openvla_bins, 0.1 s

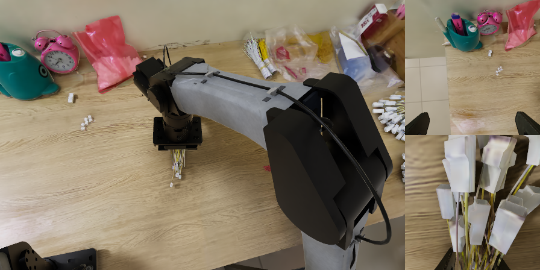R -61 29 595, -10 45 89, 99 -1 11, 37. L -362 -105 295, -17 -3 99, 98 -12 16, 92. Camera 565, 10 -43 -90

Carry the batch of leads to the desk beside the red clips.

128 128 128 128 128 128 18 128 128 128 128 128 128 255
